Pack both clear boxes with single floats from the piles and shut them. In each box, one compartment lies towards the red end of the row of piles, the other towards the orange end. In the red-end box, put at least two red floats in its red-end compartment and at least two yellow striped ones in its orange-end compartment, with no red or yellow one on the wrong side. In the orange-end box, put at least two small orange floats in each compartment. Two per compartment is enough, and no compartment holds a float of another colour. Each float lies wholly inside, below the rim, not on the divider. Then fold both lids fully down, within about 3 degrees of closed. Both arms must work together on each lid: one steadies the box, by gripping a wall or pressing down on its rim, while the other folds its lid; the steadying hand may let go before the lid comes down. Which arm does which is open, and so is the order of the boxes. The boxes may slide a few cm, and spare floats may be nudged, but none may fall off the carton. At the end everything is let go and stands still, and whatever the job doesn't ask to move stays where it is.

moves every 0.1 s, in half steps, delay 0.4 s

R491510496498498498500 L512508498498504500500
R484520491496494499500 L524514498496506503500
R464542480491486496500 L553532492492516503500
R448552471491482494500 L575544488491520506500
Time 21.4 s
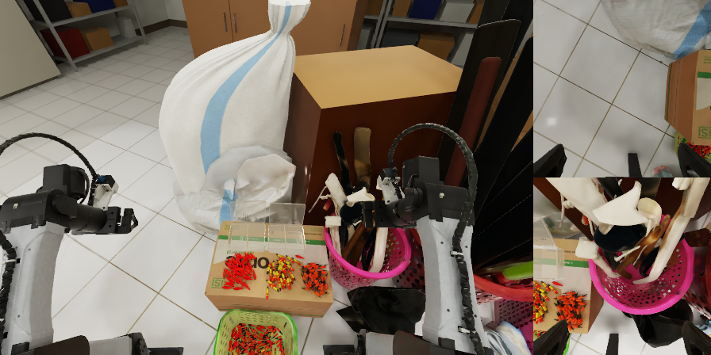C545 R572637343500588547600499501093 L395638339497588547600502504094

R430566460490474492500 L601558484491528506500
R425576457488474492500 L615564483491530508500
R418588454486472492500 L627572483489534508500
R417592456486472492500 L634576486489534506500
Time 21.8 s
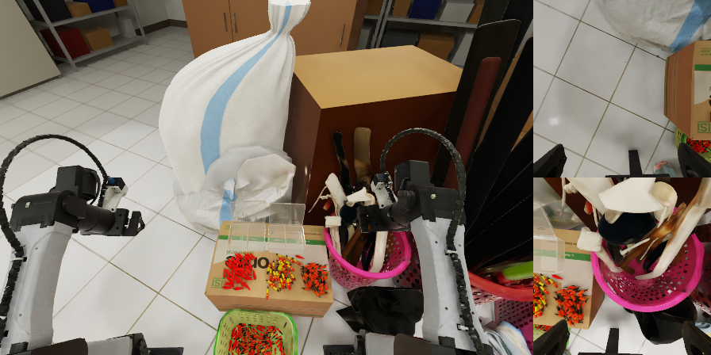C545 R569643341498591542600499506093 L401642339499590543600503497094

R417592458489472494500 L636582490489534506500
R420588462489472496500 L639588493489534504500
R429576468492478499500 L635588496488532502500
R434568473494480501500 L633582496492532499500
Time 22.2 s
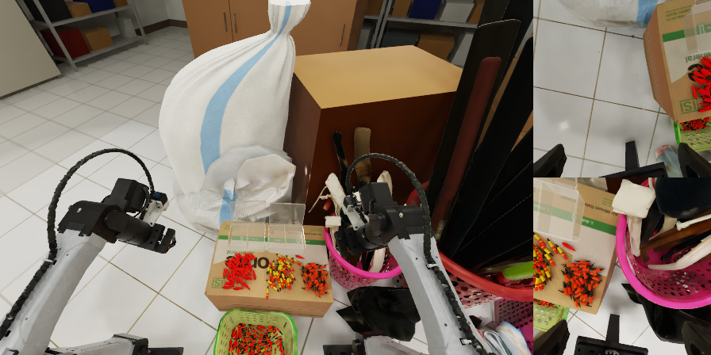C545 R554658332495595531597497526093 L422654335505594534596505472094

R450550483496486503500 L619570497493528497500
R462536491498492502500 L607562497495526497500
R478518500 L579546498495518495500
R488508500 L558534498497514494500
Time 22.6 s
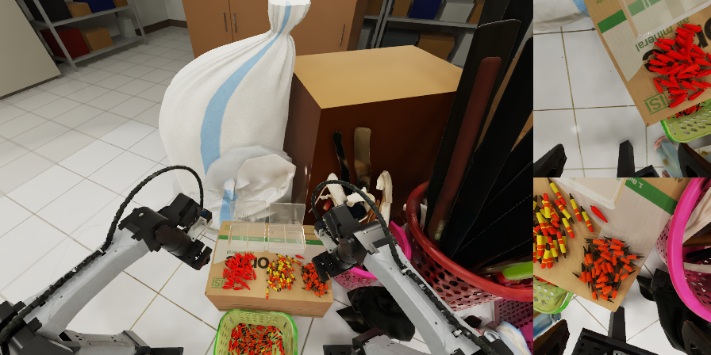C545 R541674323493598520590498544093 L445668331509597524586505449094

R496504501 L532518498497506494500
R500504498 L518510497
R499504496 L507508495
R499504496 L503508493
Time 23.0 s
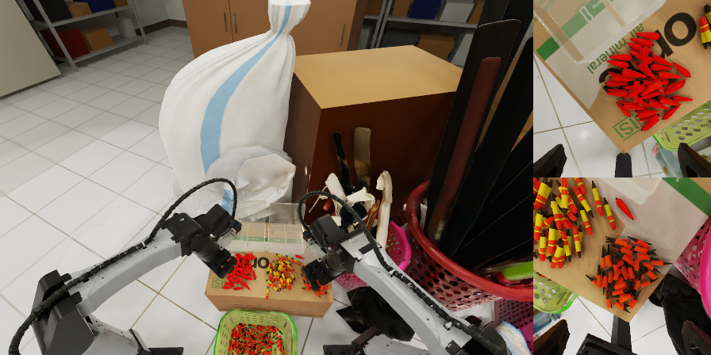C545 R536679321491598518587499549093 L461678331512597520577504436094

R499502496 L503508491
L503508491
L501508492
L499508494
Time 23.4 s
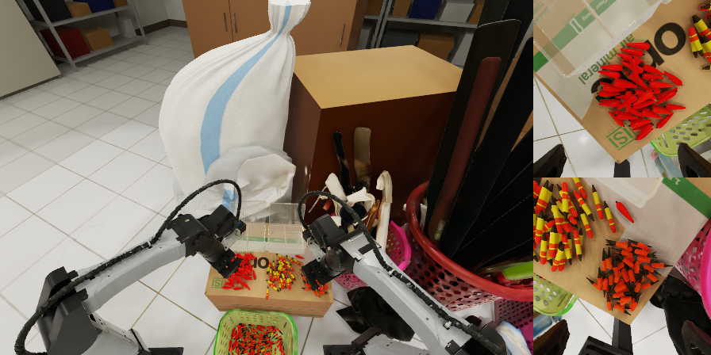C545 R535679322491598519587499549093 L464678331515597521576502435094

L499506496
L499502496
L500502498
hold
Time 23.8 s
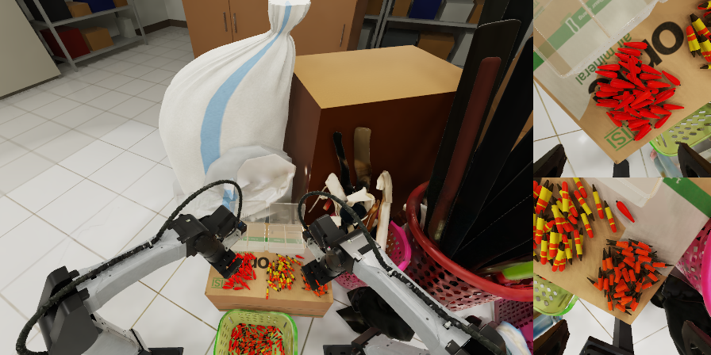C545 R535679322491598518588499548093 L464679331515597520576502434094

hold
hold
R507508503497482494460
R512516508494466489460
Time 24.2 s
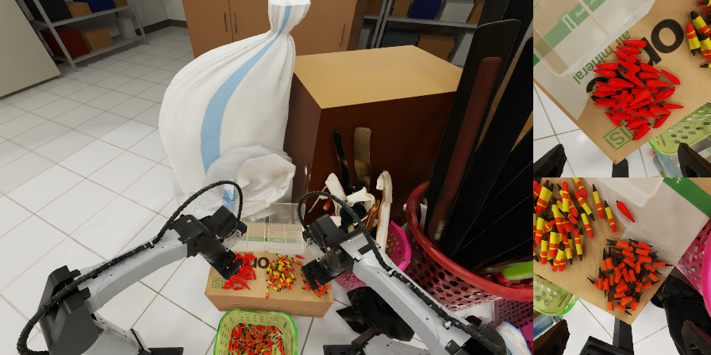C545 R535679322491598518588499548093 L464680330515597519576501435094

R522532520491432481460
R530540531486406476460
R531544539484386479467
R528542544485374482486
R517532540490392492500
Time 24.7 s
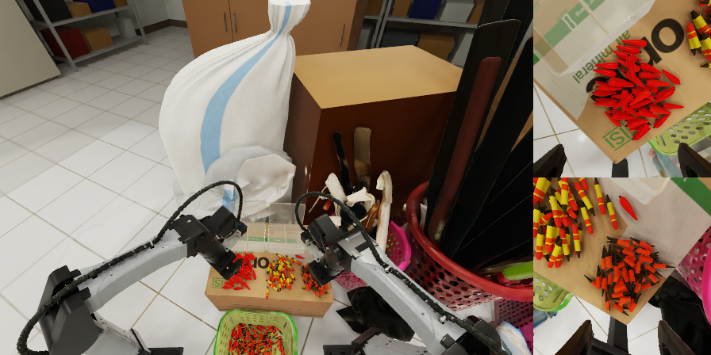C545 R535681322492598516585498553055 L464680330515597518576501435094

R510526535495412497500
R505510526500442500500
R502500520502464502500
R501492516505480503500
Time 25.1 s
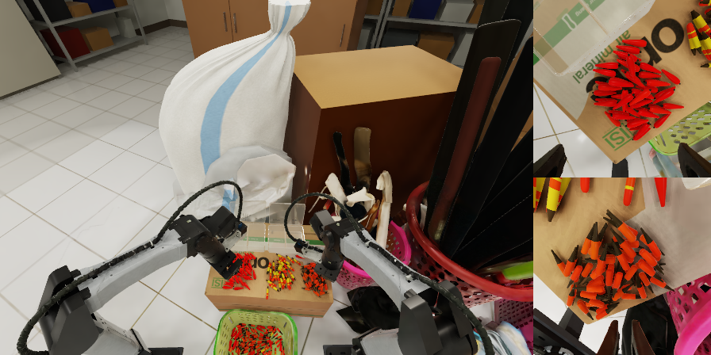C545 R542691325501600499548500588013 L464680330515597518576501435094

R501492514504490501500
R501490514504494501500
R500490512
R502492510
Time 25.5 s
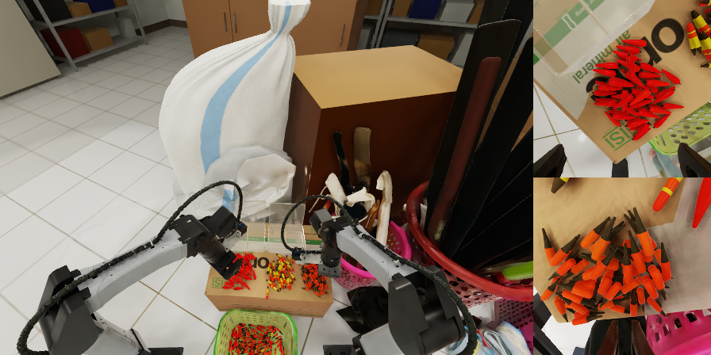C545 R543694327502600497521503598013 L464680330515597518576501435094

R501496506
hold
hold
hold
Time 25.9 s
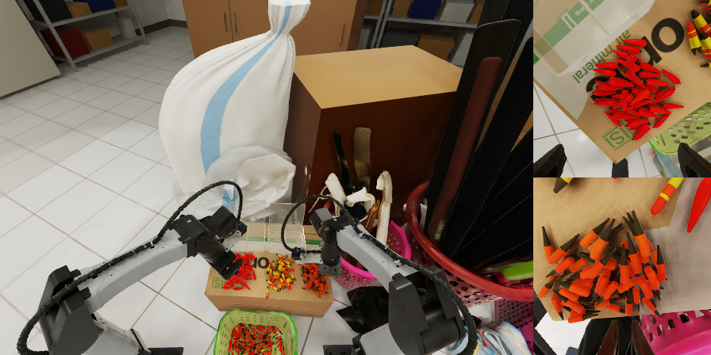C545 R543694329502600498518501598013 L464680330515597518576501435094

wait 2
R502502500500504500500
R504504501500506500500
R504516501500506500500
R504526499
R502532498
R503534491
R503526491
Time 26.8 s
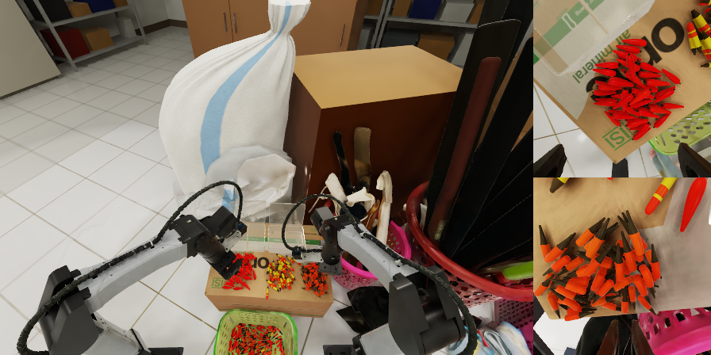C545 R543693329502600499518501598013 L464680330514597518576501435094

R503518491
R504514491
R504514489
R504510489
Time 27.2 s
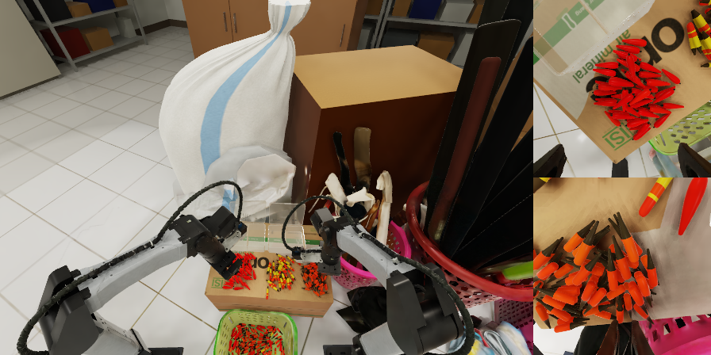C545 R543696330501600500518500598013 L464680330514597518576501435094

R503506493
hold
hold
hold
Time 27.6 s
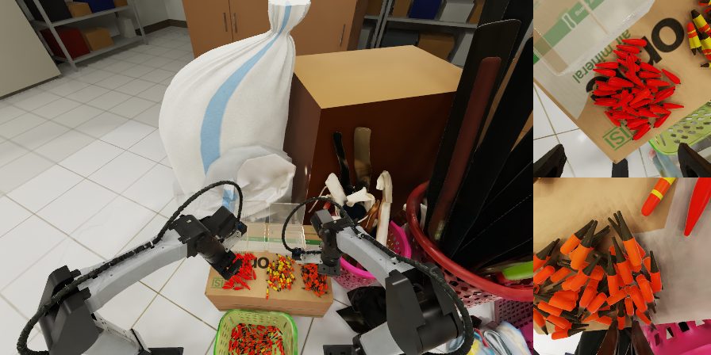C545 R544698330501600500519500598013 L464680330514597518576501435094

hold
R500500500498500500488
R500500500498500500488
hold
hold
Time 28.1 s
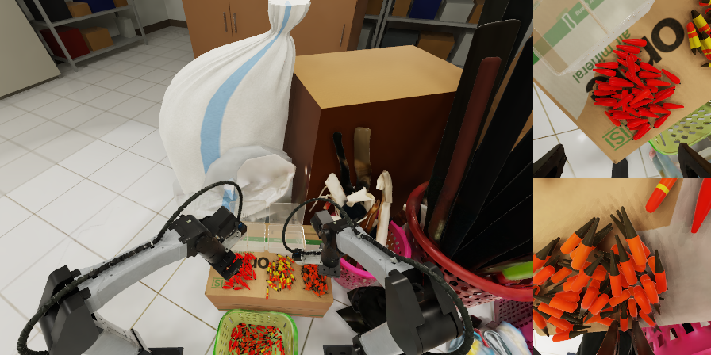C545 R544698329502600499520501598013 L464680330514597518576501435094

R500478500
R498458500
R487430508
R476410514
R441428535
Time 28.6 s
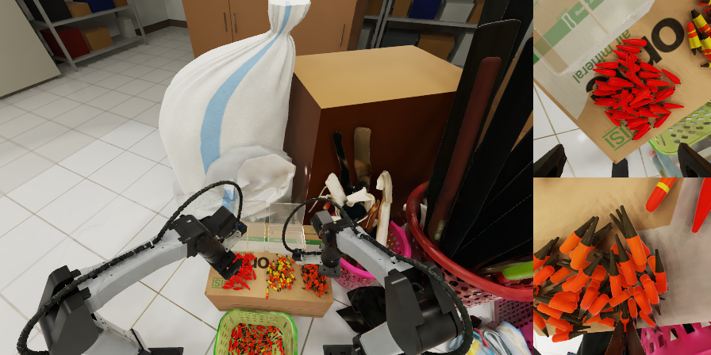C545 R544698329502600499520501598004 L464680330514597518576501435094

R411456547
R379486562494502499497
R363494576496506499497
R362492582500508500497
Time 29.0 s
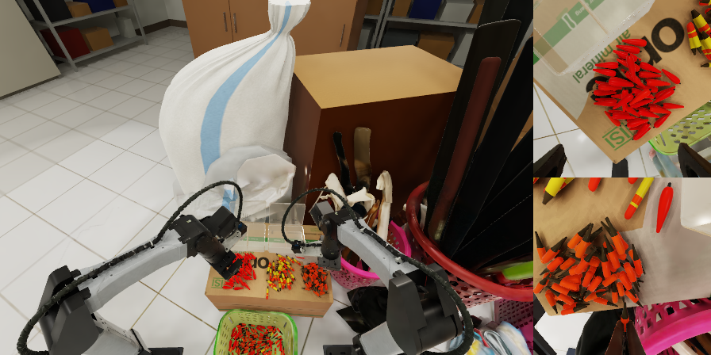C545 R542689333501600501521499598004 L464680330514597518576501435094

R368488581502508502497
R404494556500508500497
R435498532498508498497
R471498507496506499497
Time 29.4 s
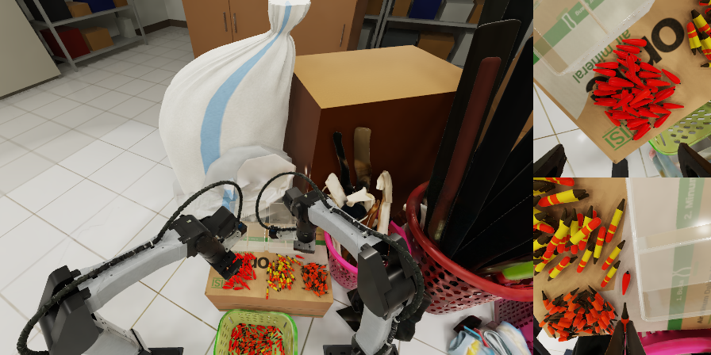C545 R522687345502600498518501598004 L464680330514597518576501435094

R487494496
R495492493
R493490493
R493490497
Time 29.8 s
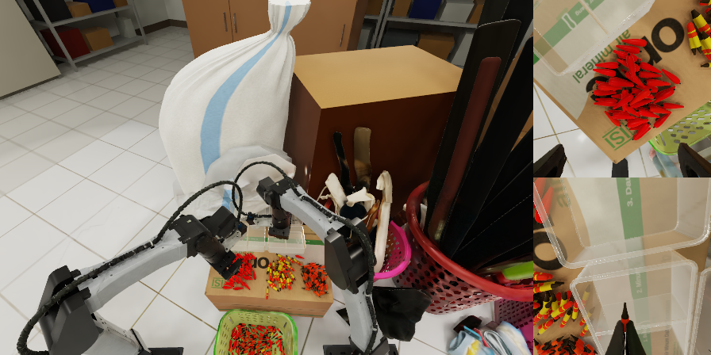C545 R506688357501600500521500598004 L464680330514597518576501435094

R491490497
R492492499
R494496499
hold
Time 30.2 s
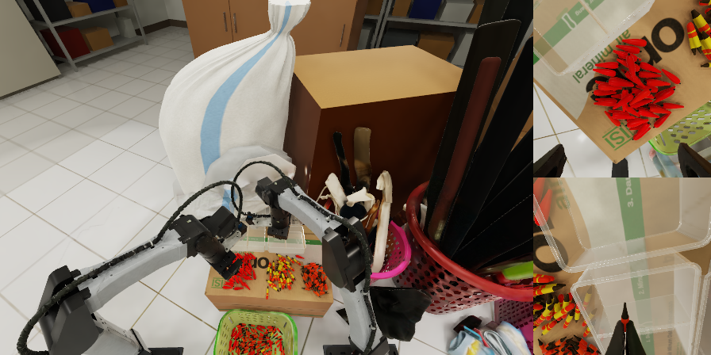C545 R506688356502600498523501597004 L464680330514597518576501435094

hold
hold
R500510500
R500522498
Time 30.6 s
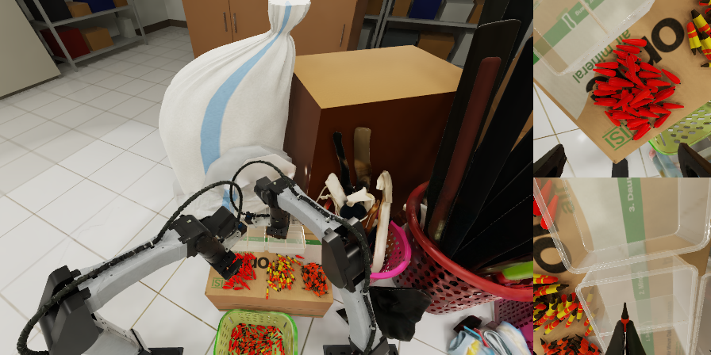C545 R506687356502600499522501597004 L464680330514597518576501435094

R498544498
R497562496
R496560501
R493550505
R493532507
R495522507
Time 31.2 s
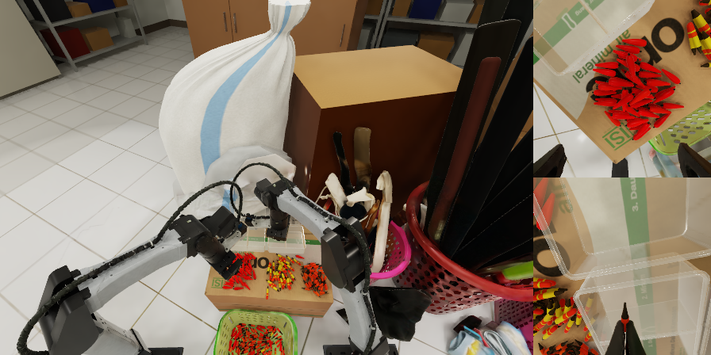C545 R506690355502600497522502597004 L464680330514597518576501435094

R496516503
R498514500
R502494498500500498514
R501474496500500498510
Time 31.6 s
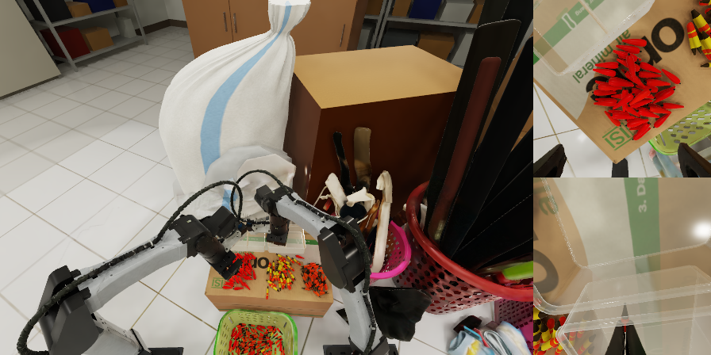C545 R505696355502600498522501597004 L464680330514597518576501435094

R501442496498500498507
R502412498
R516420485500510498500
R532446464495520497500
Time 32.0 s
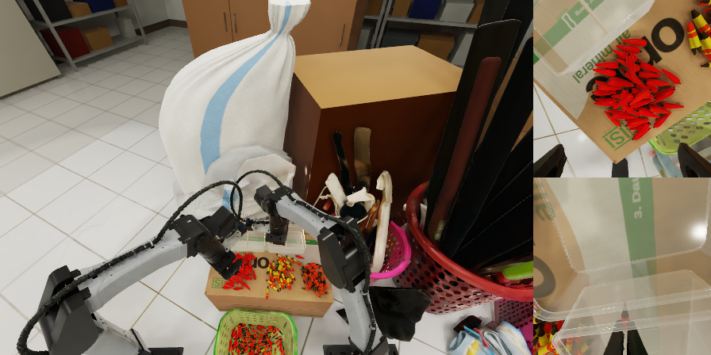C545 R505696355501600499522501597010 L464680330514597518576501435094

R566476429493546495500
R586478413495568497500
R603476398502594500500
R608474403511612502500
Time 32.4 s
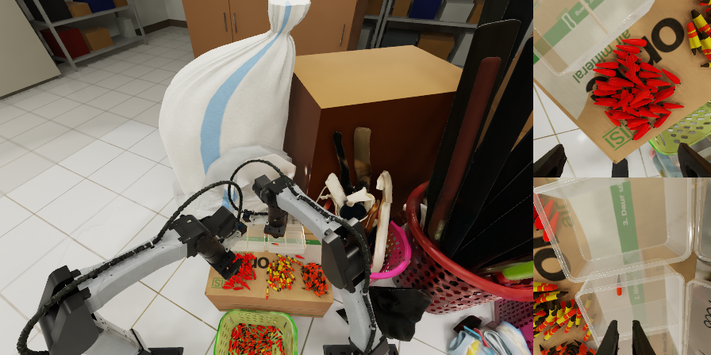C545 R504686357500600501524499597014 L464680330514597518576501435094

R612482400513622504500
R610488403511624502500
R598514415511616502500
R588536423508606501500
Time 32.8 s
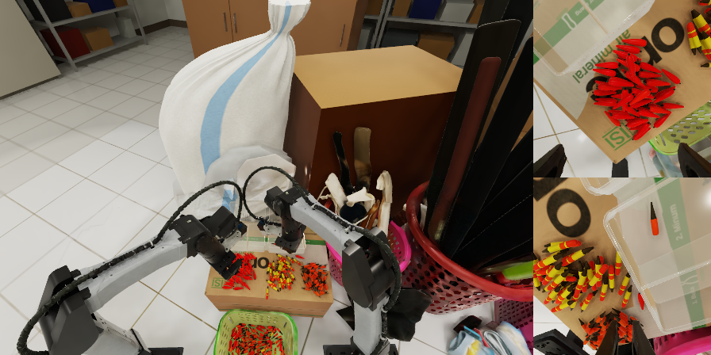C545 R517685340504600494553503585014 L464680330514597518576501435094

R561552446506580501500
R540552472506558501500
R516532499509534503500
R504516511511520502500
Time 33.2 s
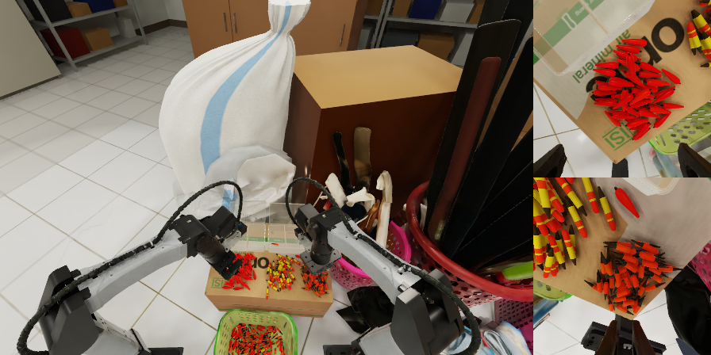C545 R533683325502600496588500548014 L464680330514597518576501435094

R501502514511510502500
R502498510508506501500
R505498505508504501500
R505498505506502501500
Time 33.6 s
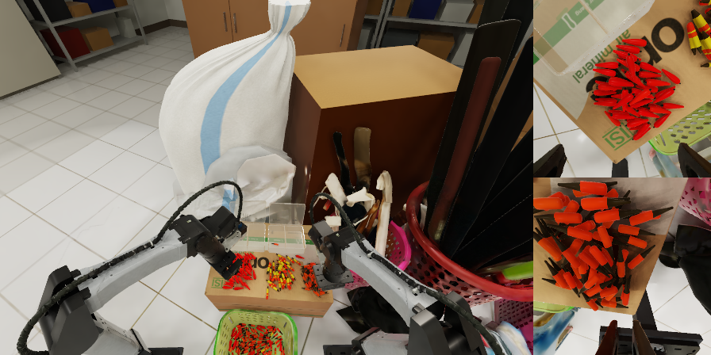C545 R541692316502600494599499515014 L464680330514597518576501435094

R505500503
R505500503
hold
hold
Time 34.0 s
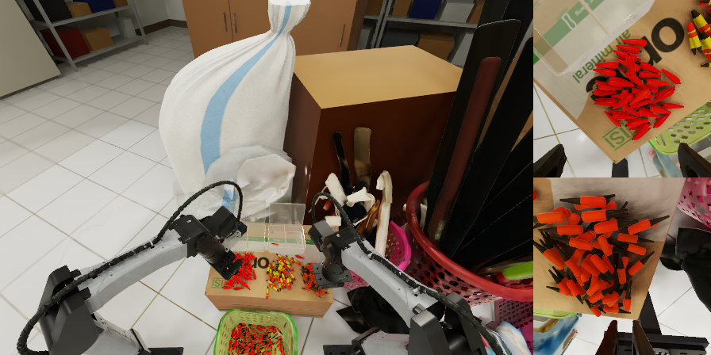C545 R541692317501600497599500512014 L464680330514597518576501435094

hold
hold
R502504498500500498500
R504508497500502498500
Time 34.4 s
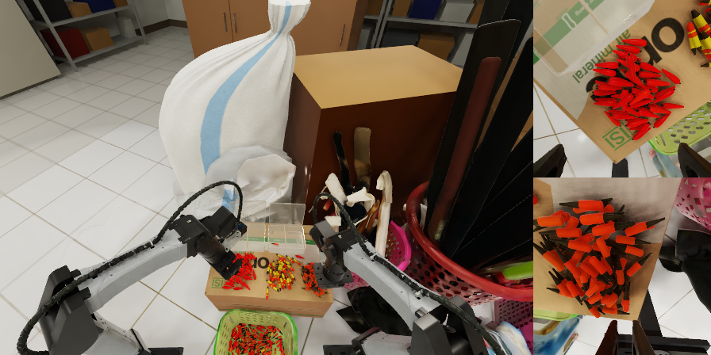C545 R541692317500600498599500511014 L464680330514597518576501435094

R504516497
R502524500
R500524502
R499522506
R499514508
R499508506
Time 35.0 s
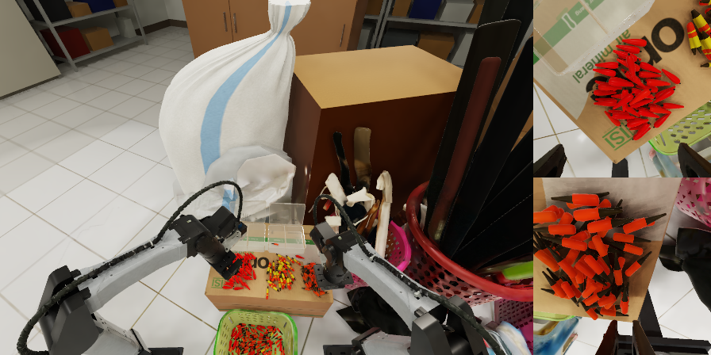C545 R542693316500600497599500511014 L464680330514597518576501435094

R501506504
R500504502
R502504502
R502504500
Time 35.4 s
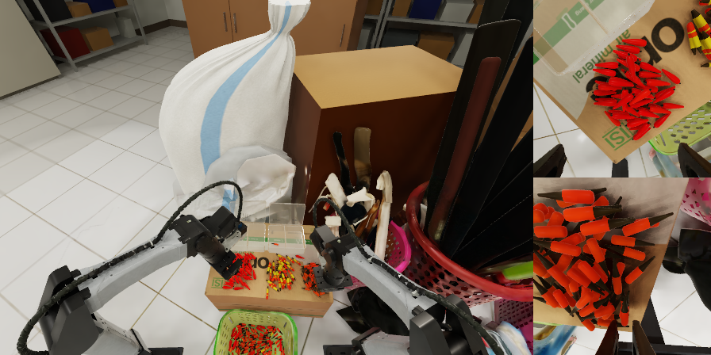C545 R542696316500600498599500511014 L464680330514597518576501435094

R502504500
hold
hold
hold
hold
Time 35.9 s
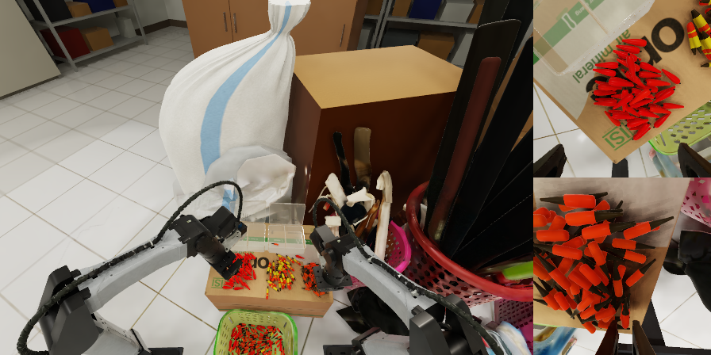C545 R542696317500600499599500511014 L464680330514597518576501435094

hold
R500500500500500500486
R500500500500500500486
hold
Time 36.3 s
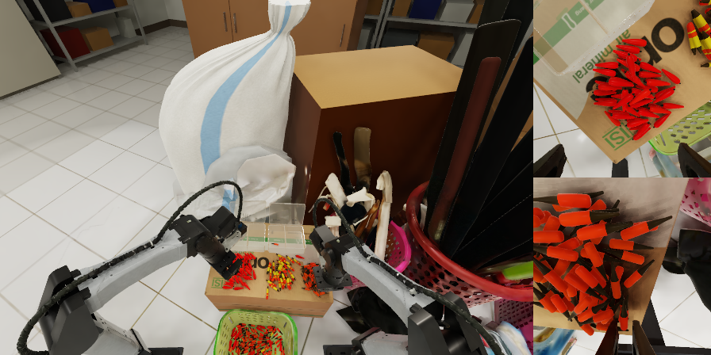C545 R542697317501600498599500510014 L464680330514597518576501435094

hold
R500476500
R500454500
R483410517500482502497
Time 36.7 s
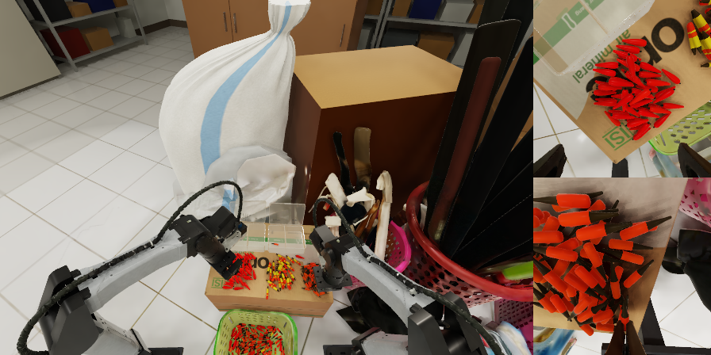C545 R542697317501600498599500510004 L464680330514597518576501435094

R468372536502466502497
R438366564500430502497
R419382578495398497497
R399442595491372494497
R388488610490356492497
R384540623493358493497
